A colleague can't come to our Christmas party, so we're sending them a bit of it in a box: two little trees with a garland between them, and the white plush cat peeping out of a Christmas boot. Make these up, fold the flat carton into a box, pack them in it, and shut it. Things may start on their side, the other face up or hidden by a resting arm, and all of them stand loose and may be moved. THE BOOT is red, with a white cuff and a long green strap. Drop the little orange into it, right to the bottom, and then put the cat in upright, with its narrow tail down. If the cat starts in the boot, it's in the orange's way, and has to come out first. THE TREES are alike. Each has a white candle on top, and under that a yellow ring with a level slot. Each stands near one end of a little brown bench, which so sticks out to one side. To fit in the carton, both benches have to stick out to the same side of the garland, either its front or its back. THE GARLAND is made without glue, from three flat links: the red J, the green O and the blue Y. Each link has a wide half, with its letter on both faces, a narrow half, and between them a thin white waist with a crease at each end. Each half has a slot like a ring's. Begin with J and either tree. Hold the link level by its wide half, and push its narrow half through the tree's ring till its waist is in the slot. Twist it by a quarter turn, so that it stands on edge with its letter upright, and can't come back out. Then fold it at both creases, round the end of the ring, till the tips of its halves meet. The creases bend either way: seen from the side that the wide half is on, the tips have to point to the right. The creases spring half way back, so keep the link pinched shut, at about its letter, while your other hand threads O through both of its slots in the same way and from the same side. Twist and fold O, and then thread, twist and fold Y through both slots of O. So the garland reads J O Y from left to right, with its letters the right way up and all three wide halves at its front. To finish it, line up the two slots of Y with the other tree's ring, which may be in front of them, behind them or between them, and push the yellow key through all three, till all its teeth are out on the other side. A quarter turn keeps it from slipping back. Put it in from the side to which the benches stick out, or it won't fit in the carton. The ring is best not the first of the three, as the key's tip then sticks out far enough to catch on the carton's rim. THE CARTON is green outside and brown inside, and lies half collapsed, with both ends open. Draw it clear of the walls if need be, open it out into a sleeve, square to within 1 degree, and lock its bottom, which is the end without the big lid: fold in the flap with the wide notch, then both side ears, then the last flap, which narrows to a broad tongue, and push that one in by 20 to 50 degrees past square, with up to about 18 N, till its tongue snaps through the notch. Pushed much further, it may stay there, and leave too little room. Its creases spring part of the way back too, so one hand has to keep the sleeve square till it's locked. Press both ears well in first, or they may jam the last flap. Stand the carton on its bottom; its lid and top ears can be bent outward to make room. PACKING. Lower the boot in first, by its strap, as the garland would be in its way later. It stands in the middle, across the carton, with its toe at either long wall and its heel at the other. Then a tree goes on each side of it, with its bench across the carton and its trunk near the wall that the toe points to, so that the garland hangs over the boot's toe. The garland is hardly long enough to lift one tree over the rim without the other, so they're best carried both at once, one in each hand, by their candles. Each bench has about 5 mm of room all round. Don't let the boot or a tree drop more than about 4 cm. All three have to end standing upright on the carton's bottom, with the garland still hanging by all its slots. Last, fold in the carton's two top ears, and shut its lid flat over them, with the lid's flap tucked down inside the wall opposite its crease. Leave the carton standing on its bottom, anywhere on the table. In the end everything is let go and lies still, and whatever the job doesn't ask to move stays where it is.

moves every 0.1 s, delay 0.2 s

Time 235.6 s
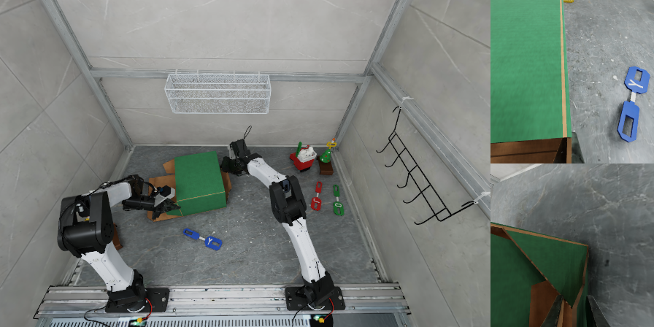C550 R479708410438569537578559521018 L441703353585550513517498401003

R467461470499489508500 L501510498498502503498
R474458471499490507500 L501510498498502503498
R481454472500491506500 L501510498498502503498
R488450474500493506500 L501510498498501503498
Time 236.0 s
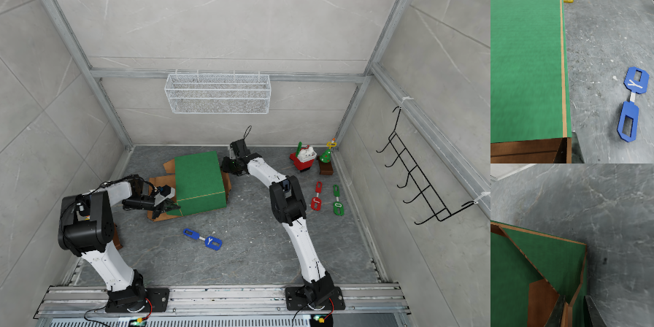C550 R479708409439570537579558520016 L441703353585550513517498401003

R493448477501494506500 L501510499498501503498
R498447480502495505500 L500510499498501503498
R502447484503496505500 L500510499498501503499
R505449488504496505500 L500510499498501504499
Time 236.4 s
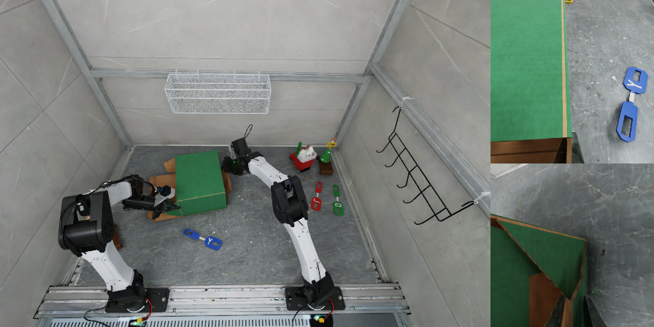C550 R482705407440572535580558518016 L441703353586550513516498401003

R508450490506495504500 L500510499498501504499
R510456490511490505500 L500510499498501504499
R512461489516486506500 L499510499498501504499
R512466488520481508494 L499510499498501504499
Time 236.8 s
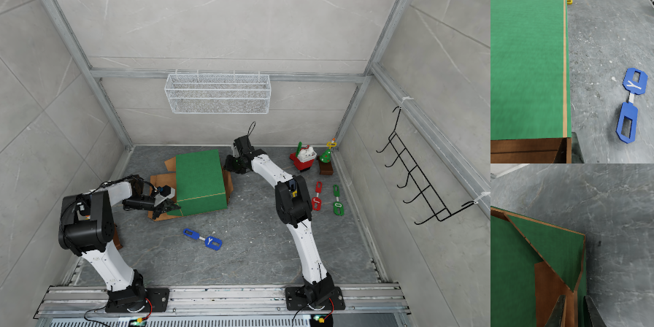C550 R486700404440572534580557520015 L441703353586549513516498401003

R511468490524478509494 L499510499498501504499
R509470491527476510495 L499510499498501504499
R508469491528475510500 L499510499498501504499
R507469491529475510500 L499510499498501504499
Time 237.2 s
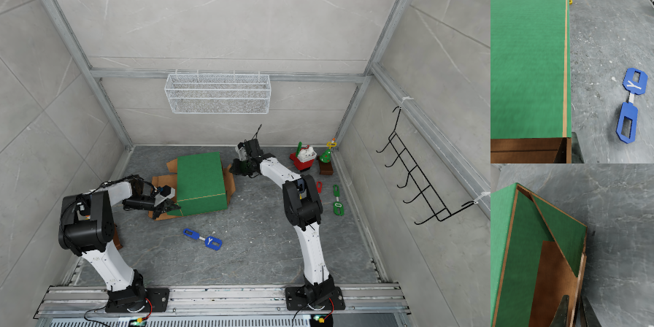C550 R492702400433567531574557537008 L441703353586549513516498401002

R506471489531472509500 L499510499498501504499
R505474486533470508491 L499510499498501504499
R503477484535468507490 L499510500498501504499
R499482481537466507490 L499510500498501504499
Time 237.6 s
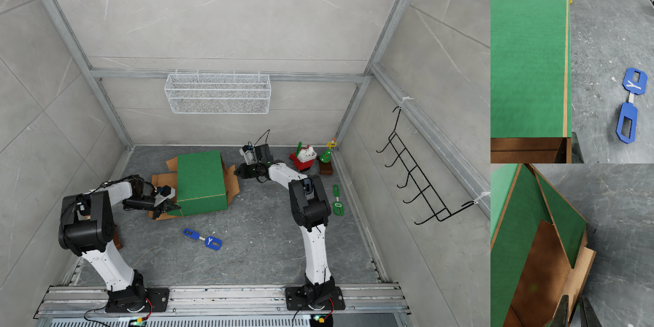C550 R498702398424557530564557552011 L441703353586549513516498401002

R496487478539465506490 L499510500498501504499
R492492475541463506490 L498510500498500504499
R487496472544461507490 L498510500497500504499
R482500469546459508490 L498510501497499504499
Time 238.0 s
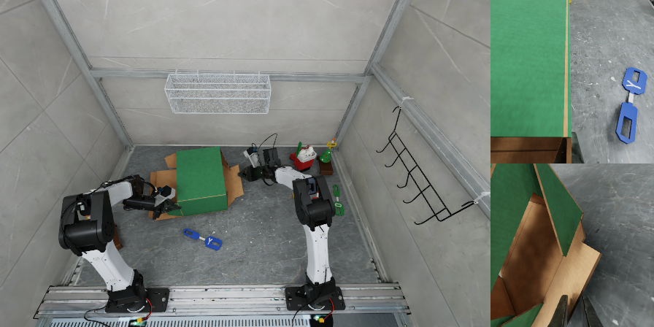C550 R502704397417549527552552568013 L442703352586549512514499401002

R478505466547457509490 L498510501496498504499
R476502468544461507490 L497510502495498504499
R474504465546461507485 L497510502495497503499
R472507462547460507484 L497510502495497503499
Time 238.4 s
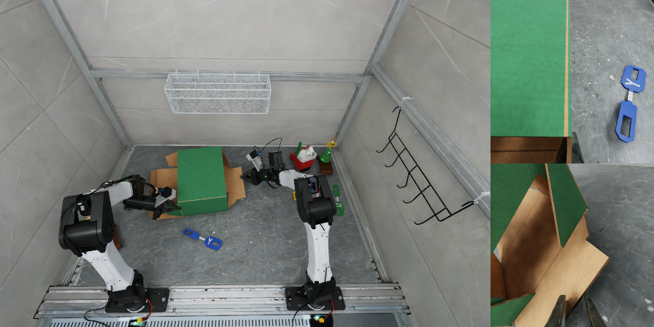C550 R504706396412542523543547577016 L442703352586550511513501401002

R472510460548459507484 L497510503495497503499
R471510460547460507490 L496510503495497503499
R471513458549458507490 L496510503495497503499
R471515457550457508490 L496510503495497503499
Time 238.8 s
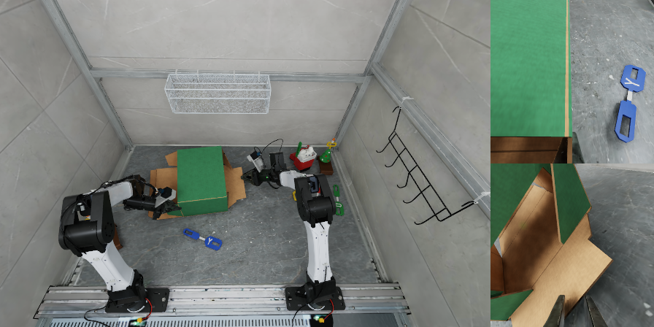C550 R505706396411540521539545580017 L442703352586550511512501401003

R470518455552455508490 L496510503494497503499
R470520454553454509490 L497510504494496503499
R470523452555452510490 L497510504494496503499
R470523451556451510490 L496510504494496503499
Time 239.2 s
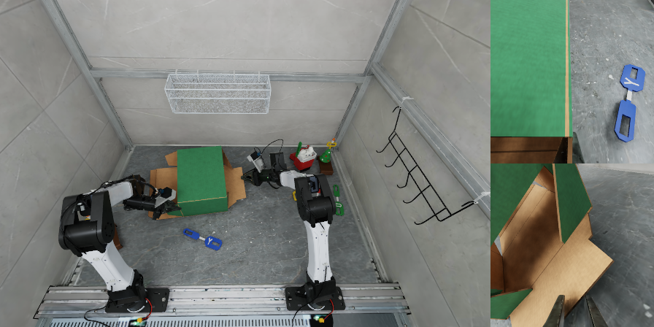C550 R505706396411540521538544581017 L442703351586550511512501401003

R470523451556451510490 L496510504494496503499
R470524451556452510490 L497510504494496503499
R470524451555452510490 L497510504494496503498
R470523451555452510490 L496510504494496503499
R469524451555452510490 L496510504494496503498
R470524451555452510490 L496510504494496503498
R470523451555452510490 L496510504494496503498
R469524451555452510490 L497510504494496503498
R471523455549456509490 L497510504494496503498
R473522459542461509490 L496510504494496503498
R475521462536466509490 L496510504494496503498
R477520466530470509490 L496510504494496503498
R479517470523476508490 L496510504494496503498
R479513473517483504490 L496510504494496503498
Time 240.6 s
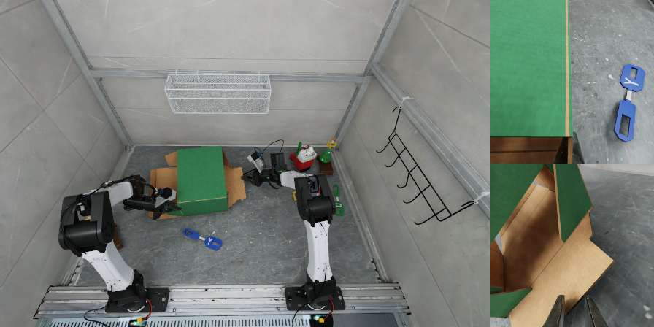C550 R505707396408535518533544583018 L442703351586550511511502401003

R481511476510488502490 L496510504494496503498
R482510480504492501490 L496510504494496503498
R484509484498496501490 L496510504494496503498
R485508488492500500490 L496510504494496503498
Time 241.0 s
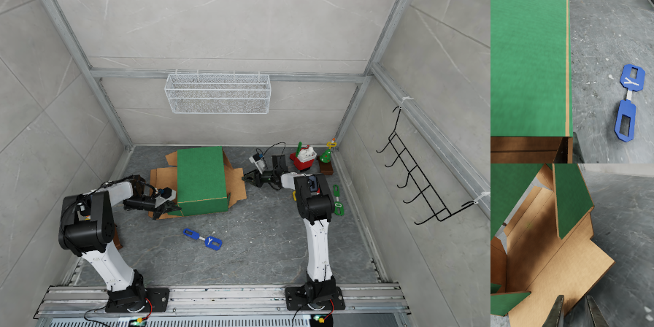C550 R506708396407533518532546583018 L442703351586550511512502401003

R487506491488504500490 L497510503494497503499
R488504495485506499490 L497510502495497503499
R489503494490504499530 L497510501495498503499
R489502493495501498531 L497510501496499503499
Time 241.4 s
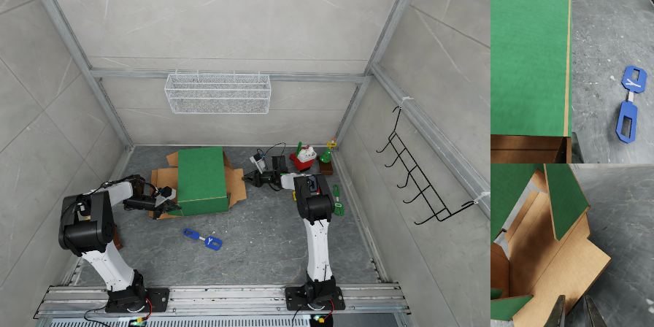C550 R506709396408534520537557573015 L442703352586550512514500401002

R489500493499499499525 L497510500497499503499
R496499496 L497510499497499503499
R502499499 L497510499497499503499
R503499499 L497510499497499503499
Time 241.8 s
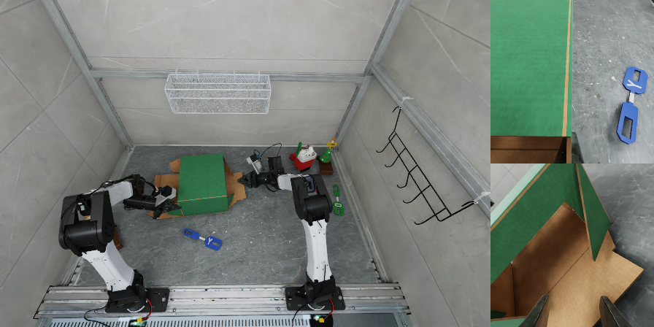C550 R502710395408536518537559572045 L442703353586550512515499401002

R510496498 L497510499497499503499
R514494497 L497510499497499503499
R516492495 L497510499497499503499
R514489496 L497510499497499503499
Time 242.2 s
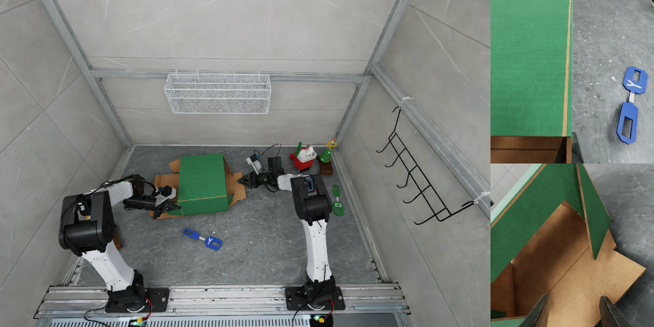C550 R503711394409536518538560571045 L442703353586550512515499401002

R513486495 L497510499497499503499
R510482495 L497510499497499503499
R510480494503498501500 L497510499497499503499
R511479494503498501500 L497510499497499503499
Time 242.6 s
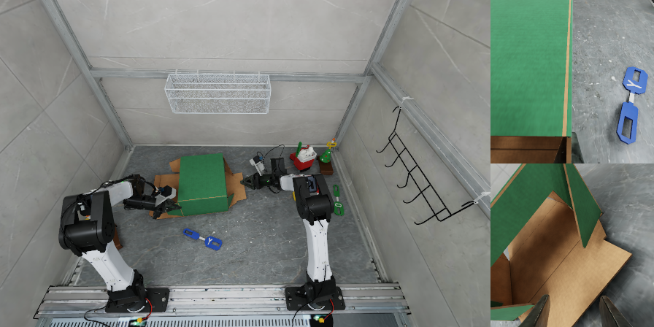C550 R506712394409538519540560569045 L442703353586550512515499401002

R511479494502498501500 L497510499497499503499
R510481494502498502500 L497510499497499503499
R506482494502498502500 L497510499497499503499
R504484494502498502500 L497510499497499503499
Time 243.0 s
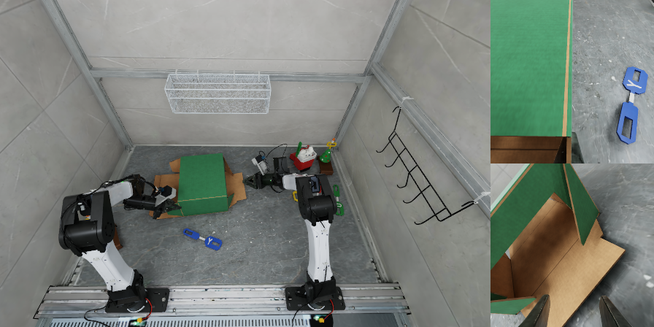C550 R509710394410538520540560569045 L442703353586550512515499401002

R502484494502498502500 L497510499497499503499
R502483494502498502500 L497510499497499503499
R501483495503498502500 L497510499497499503499
R501482495503498502500 L497510499497499503499
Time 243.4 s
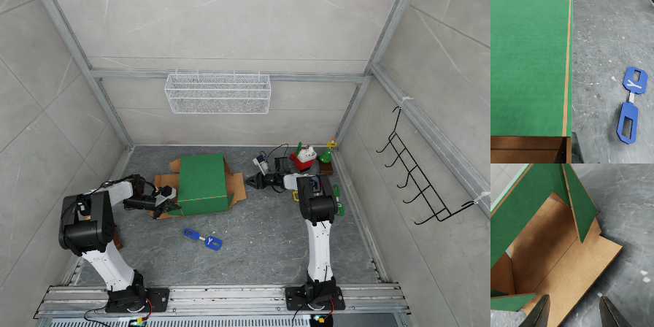C550 R510711393410538519540560569045 L442703353586550512515499401002

R501482496503498502500 L497510499497499503499
R501482496503498502500 L497510499497499503499
R501482496503498502500 L497510499497499503499
R501482496503498502500 L497510499497499503499
R501482496503498502500 L497510499497499503499
R501484497503498502500 L497510499497499503499
R501490498 L497510499497499503499
R502499498 L497510499497499503499
R501504498 L497510499497499503499
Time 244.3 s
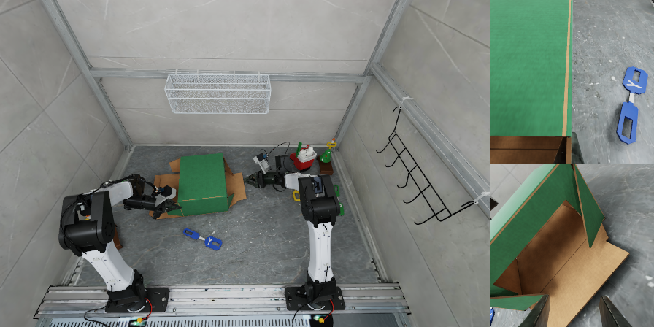C550 R510705393409536519538558572045 L442703353586550512515499401002

R501504498 L497510499497499503499
R501504499 L497510499497499503499
R501504499 L497510499497499503499
R501503499 L497510499497499503499
R501503499 L497510499497499503499
R501503499 L497510499497499503499
R501503499 L497510499497499503499
R501503499 L497510499497499503499
R501503500 L497510499497499503499
R501503500 L497510499497499503499
R501502500 L497510499497499503499
R500502500 L497510499497499503499
R500502500 L497510499497499503499
R499502494505496498493 L498510499497499504499
R498501489511491496493 L499510499497499504499
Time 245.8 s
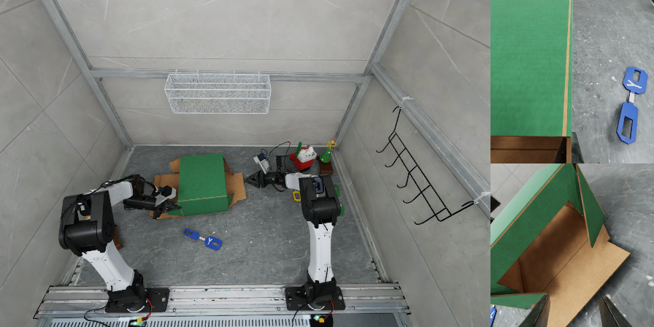C550 R510706392409536519538559571045 L442703353586550512515499401002

R497500484516488495488 L500510499497499503499
R496498482520485495492 L501510499498499503499
R495496481521484495488 L501510499498500503499
R495496481522484495491 L500510499498500504499
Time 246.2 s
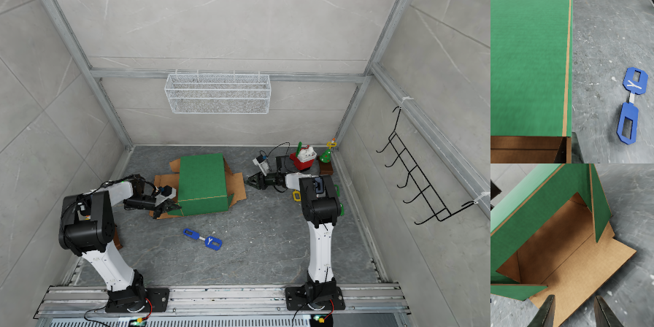C550 R510706389409538515533549581031 L442703353586550512515498401002

R494497480522484494487 L500510498498500504499
R493497479522483494492 L500510498498500504499
R492498477522482494489 L500510498498500504499
R492500476522482494493 L500510498498500504499
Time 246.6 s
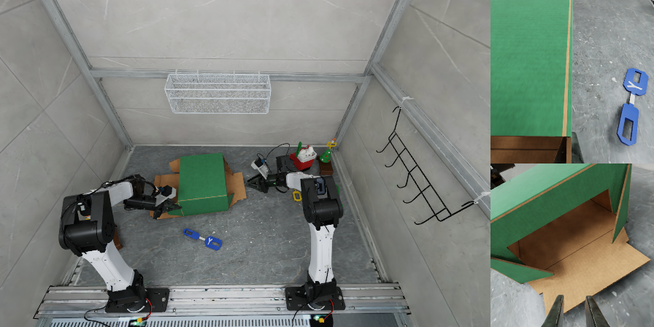C550 R510705385409540511523528593015 L442703353586550512515498401002

R490502476520483494488 L500510498498500504499
R488503476518484494492 L500510498498500504499
R484507478513487494500 L500510498498500504499
R482511480508490495500 L500510498498500504499
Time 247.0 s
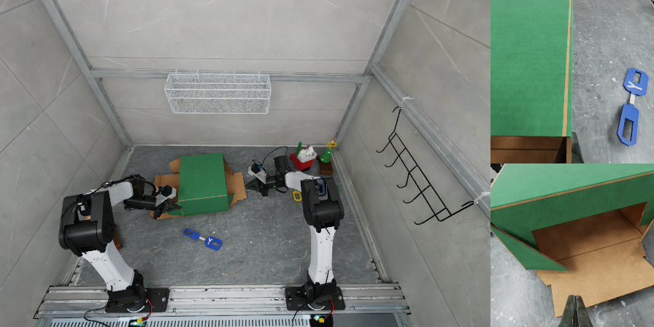C550 R508705379410542504508507599000 L442703353586550512515498401002

R478516481504492494500 L500510498498500504499
R476519482502494494500 L500510498498500504499
R474518486501496495500 L500510498498500504499
R474518490500498496500 L500510498498500504499
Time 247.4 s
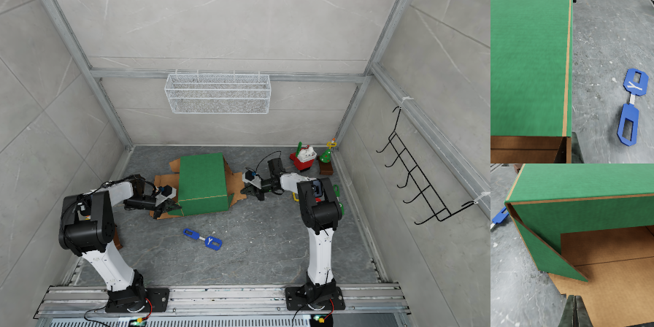C550 R502707372411545497497499600000 L442703353586550512515498401002

R474516496500500497500 L500510498498500504499
R474515500499502497500 L500510498498500504499
R474517501498502497500 L500510498498500504499
R473518500497502497500 L500510498498501504499
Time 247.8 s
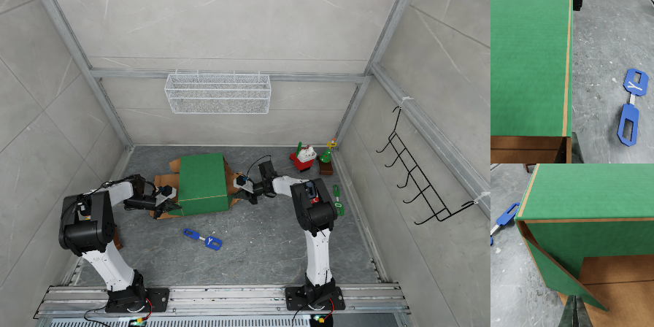C550 R494708369411546495493496600000 L442703353586550513516498401002

R469519497498501498500 L500510497499501504499
R466519494497501498500 L500510497499501504499
R473518495497500498500 L500510497499501504499
R475518494497500498500 L500510497499501504499
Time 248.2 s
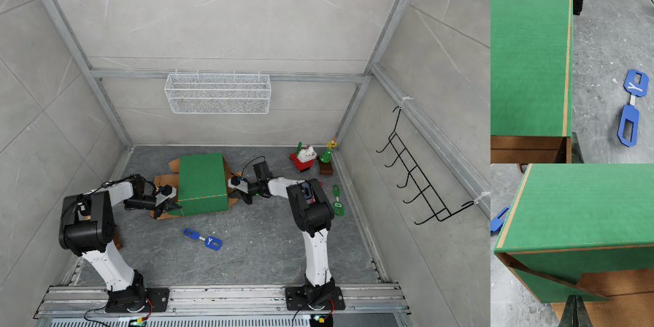C550 R488708369412547497495496600000 L442703353586550513516497401002

R476518494497500498500 L500510497499501504499
R473517493497499498500 L500510497499501504499
R476516492497499498500 L500510497499501504499
R477515492497498499500 L500510497499501504499
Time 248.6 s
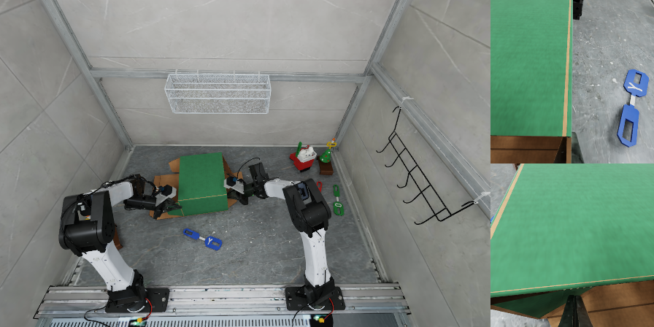C550 R485709370412547498496496600000 L442703353586550513516497401002

R477514492497498499500 L500510497499501504499
R475514491497498499500 L500510497499501504499
R473513489497497499500 L500510497499501504499
R473513489497497500500 L500510497499501504499
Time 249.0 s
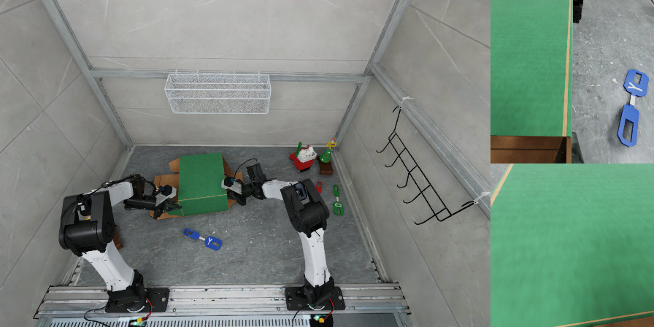C550 R483710370412548500497496600000 L442703353586550513516497401002

R477512490497497500500 L500510497499501504499
R480511491497497500500 L500510497499501504499
R482511491497497500500 L500510497499501504499
R483511491497497500500 L500510497499501504499
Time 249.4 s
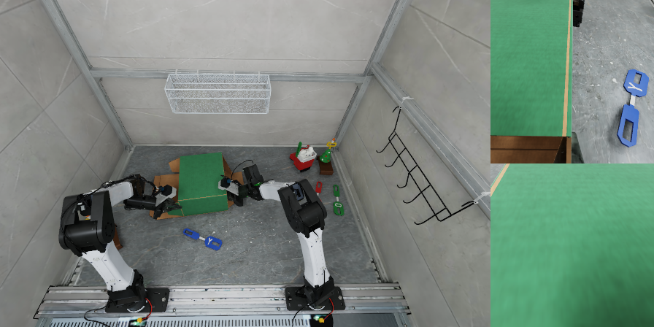C550 R481711369412548500498496600000 L442703353586550513516497401002

R483511491497497500500 L500510497499501504499
R483510490496497500500 L500510497499501504499
R483510490496496500500 L500510497499501504499
R483510490497496500500 L500510497499501504499
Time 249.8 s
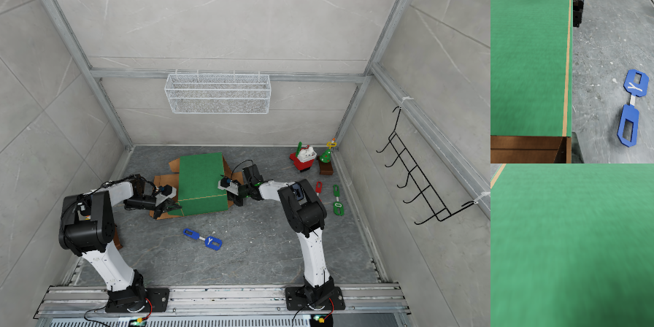C550 R481711369413548500498496600000 L442703353586550513516497401002

R483511490497496500500 L500510497499501504499
R484510490497496500500 L500510497499501504499
R484510489497496500500 L500510497499501504499
R484511489497496500500 L500510497499501504499
R484510490497496500500 L500510497499501504499
R483510489497496500500 L500510497499501504499
R484511489497496500500 L500510497499501504499
R484511489497496500500 L500510497499501504499
R484510490497496500500 L500510497499501504499
R484510489497496500500 L500510497499501504499
R484511489497496500500 L500510497499501504499
R483510489497496500500 L500510497499501504499
R483510489497496500500 L500510497499501504499
R484511490497496500500 L500510497499501504499
R484510490497496500500 L500510497499501504499
R483510489497496500500 L500510497499501504499
R484510490497496500500 L500510497499501504499
R484510490497496500500 L500510497499501504499
R484510489497496500500 L500510497499501504499
R484511489497496500500 L500510497499501504499
R484510489497496500500 L500510497499501504499
R498507493497496500500 L500510497499501504499
R511504496497496500500 L500510497499501504499
R524501499496496500500 L500510497499501504499
R534496502496497500500 L500510497499501504499
R538488505497497500500 L500510497499501504499
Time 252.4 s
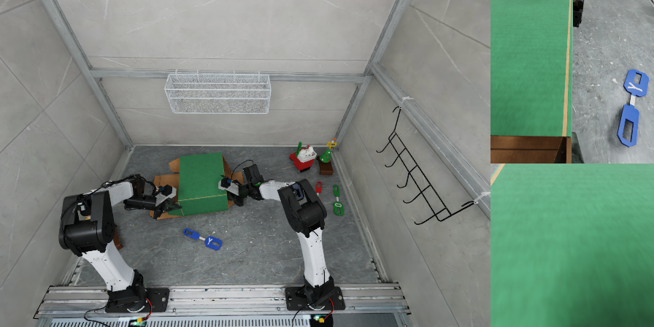C550 R483712369413549499496496600000 L442703353586550513516497401002

R536478505499497501500 L500510497499501504499
R530473504500497502500 L500510497499501504499
R527473503500497502500 L500510497499501504499
R520480502496501501514 L500510497499501504499
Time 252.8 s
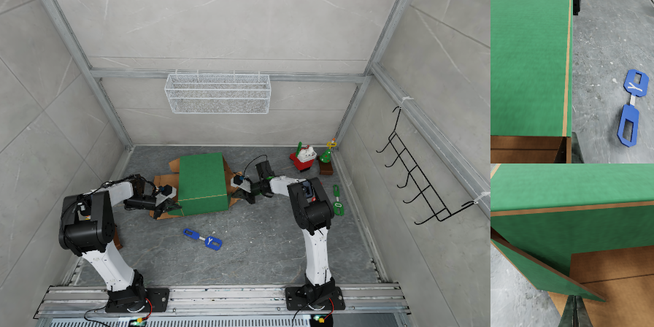C550 R497709373413549498497499600000 L442703353586550513516497401002

R514486502493504501507 L500510497499501504499
R508491502491507501507 L500510497499501504499
R504493503490509501500 L500510497499501504499
R504495503489511501500 L500510497499501504499
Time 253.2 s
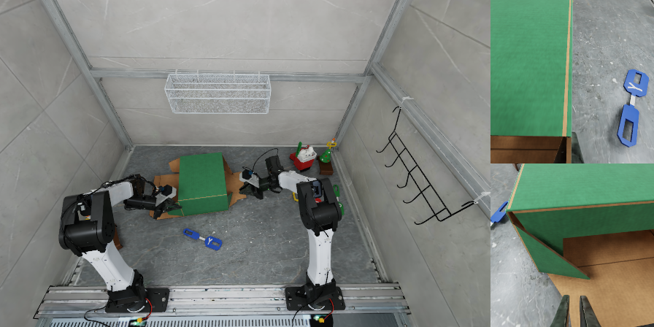C550 R503704374413549500500500600006 L442703353586550513516497401002

R504497505489513501500 L500510497499501504499
R504498508489514500500 L500510497499501504499
R504498511489515500500 L500510497499501504499
R504499513489516499500 L500510497499501504499
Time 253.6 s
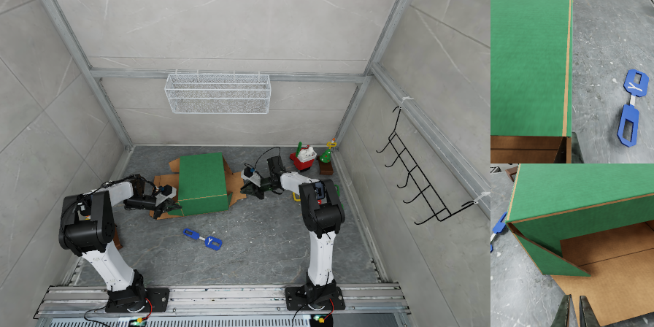C550 R504703374412547503509511599008 L442703353586550513516497401002

R505500513490516499500 L500510497499501504499
R505501515488519499509 L500510497499501504499
R506500517486522499509 L500510497499501504499
R507500518485525498509 L500510497499501504499
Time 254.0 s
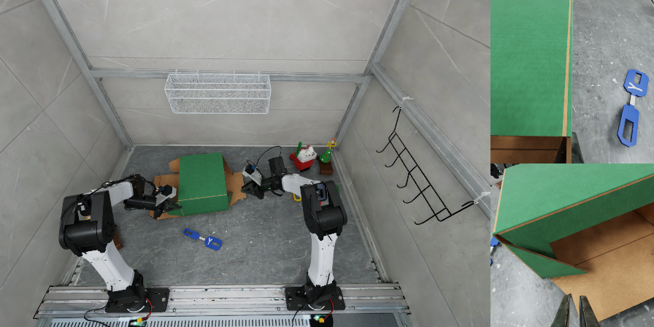C550 R505703376413548510524523594015 L442703353586550513516497401002

R507499519484526499505 L500510497499501504499
R507499520484526499507 L500510497499501504499
R506499520484526499505 L500510497499501504499
R506500519486525499507 L500510497499501504499
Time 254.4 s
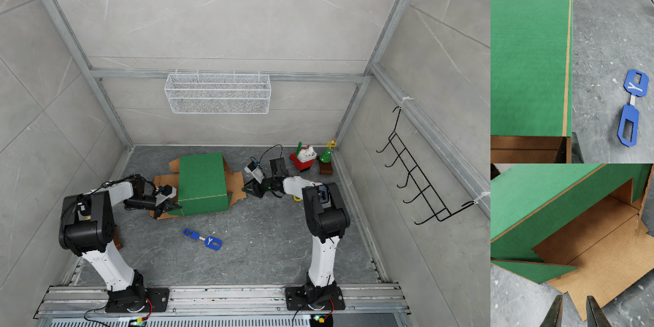C550 R507702378416551519541536584023 L442703353586550513516497401002

R506500517487523499505 L500510497499501504499
R504500515488521499500 L500510497499501504499
R503500515489520499500 L500510497499501504499
R502499515490519499505 L500510497499501504499
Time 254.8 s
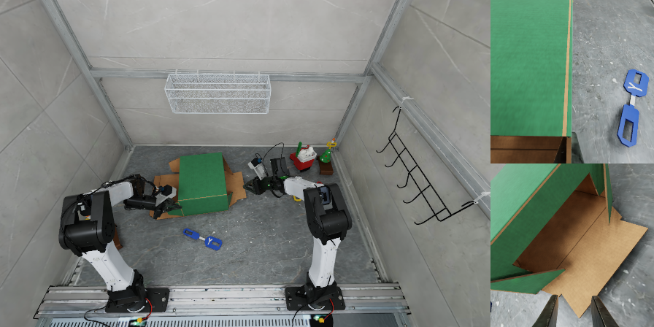C550 R509703382422555528557547568030 L442703353586550513516497401002

R502497516490519499505 L500510497499501504499
R502496516491519499500 L500510497499501504499
R502494517491518499500 L500510497499501504499
R501493521490520499505 L500510497499501504499
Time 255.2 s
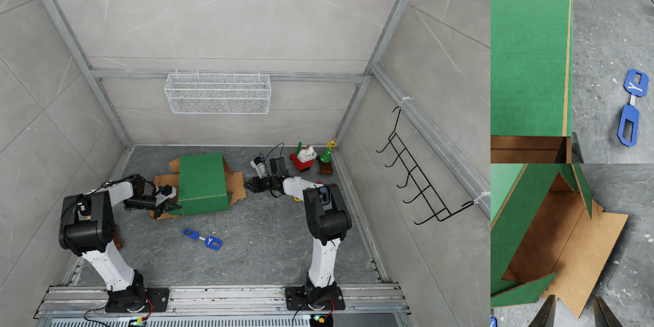C550 R510704384427560532567554551034 L442703353586550513516497401002

R502492524489522499505 L500510497499501504499
R501495525489522499508 L500510497499501504499
R501501524488521499505 L500510497499501504499
R501507523489518498506 L500510497499501504499
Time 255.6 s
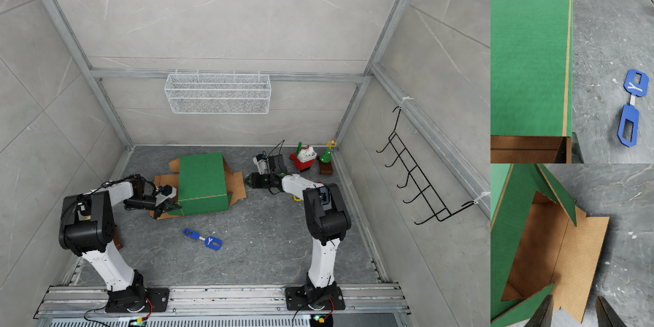C550 R510701388432563538574558534041 L442703353586550513516497401002

R500512523490515498500 L500510497499501504499
R498517525491512497500 L500510497499501504499
R495518528493509497500 L500510497499501504499
R491518535496506498500 L500510497499501504499
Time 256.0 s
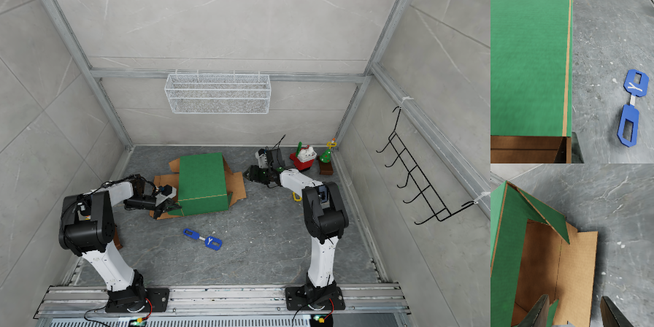C550 R510700394437566542577561520047 L442703353586550513516497401002

R490518536497505498500 L500510497499501504499
R491518531498504498500 L500510497499501504499
R493522521498503497500 L500510497499501504499
R494525514498503497500 L500510497499501504499
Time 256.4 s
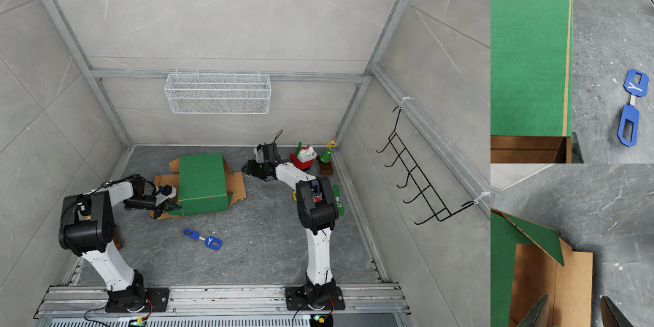C550 R508702404438566542577561516047 L442703353586550513516497401002

R494526512498503497500 L500510497499501504499
R494523511499503498500 L500510497499501504499
R494520511500503498500 L500510497499501504499
R494517511501503498500 L500510497499501504499
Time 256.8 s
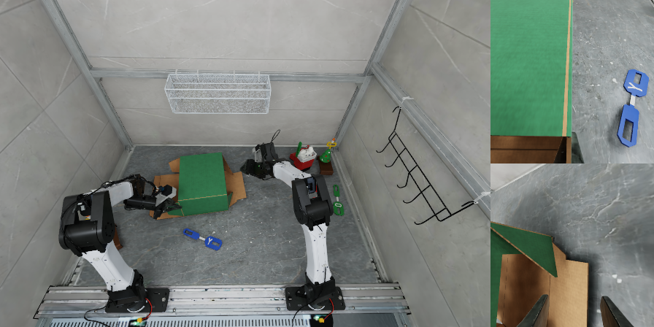C550 R507707405439568540578561515047 L442703353586550513516497401002

R494516511502503498500 L500510497499501504499
R494517512502503498500 L500510497499501504499
R494518512502503499500 L500510497499501504499
R495519511502503499500 L500510497499501504499
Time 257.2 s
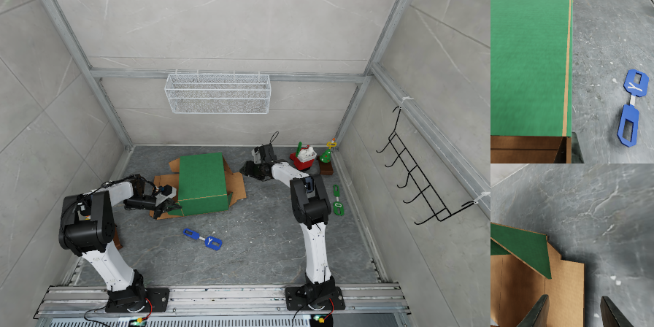C550 R506709405439569540578561514047 L442703353586550513516497401002

R495516511502503499500 L500510497499501504499
R496514509502502498500 L500510497499501504499
R496513508501502498500 L500510497499501504499
R496514508501502498500 L500510497499501504499
